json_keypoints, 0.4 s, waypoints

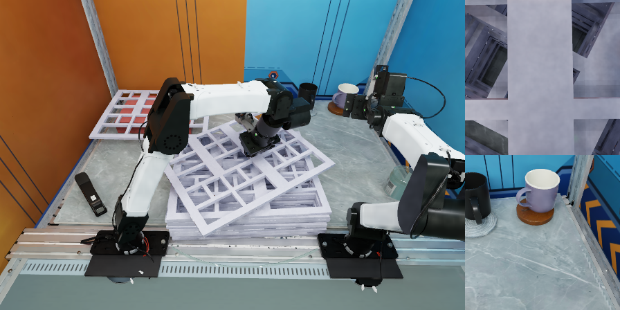R 334 -369 242, 89 -23 -39, -23 -97 4, 93. L 231 -23 139, 39 21 -90, 54 -84 4, 32. Camera -385 33 676, 74 0 -67, 1 -100 1
{"right": {"points": [226.7, -340.7, 288.1, 346.9, -313.7, 239.2, 320.5, -423.4, 243.9]}, "left": {"points": [183.7, -48.1, 246.5, 244.5, -45.0, 139.9, 216.7, -1.0, 138.0]}}

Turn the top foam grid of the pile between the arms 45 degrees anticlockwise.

{"right": {"points": [226.6, -340.9, 288.1, 346.8, -313.6, 239.3, 320.5, -423.4, 244.0]}, "left": {"points": [198.7, -47.1, 230.6, 244.2, -14.7, 123.9, 230.1, -0.6, 124.0]}}
